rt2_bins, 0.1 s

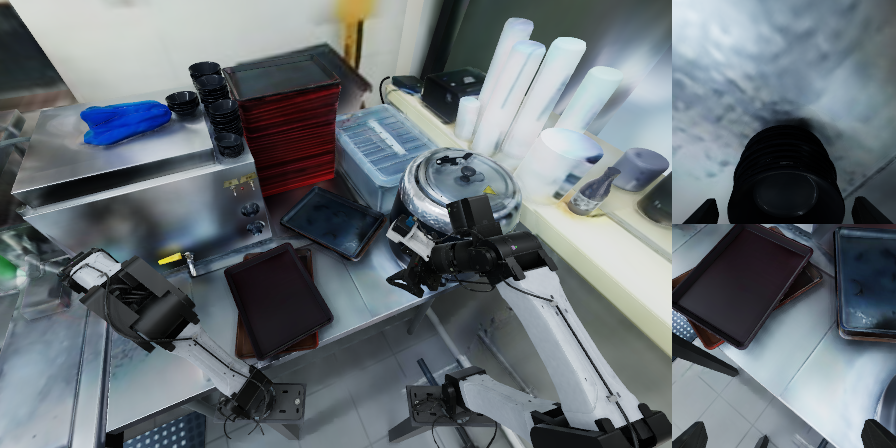R 219 -80 293, 32 62 -72, 89 -46 -1, 86. L 185 556 72, 1 0 -100, 86 -50 1, 77. Camera -122 64 829, 65 -1 -76, 1 -100 2

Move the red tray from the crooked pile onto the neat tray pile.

0 128 128 128 128 128 128 20 128 128 132 128 129 128 18
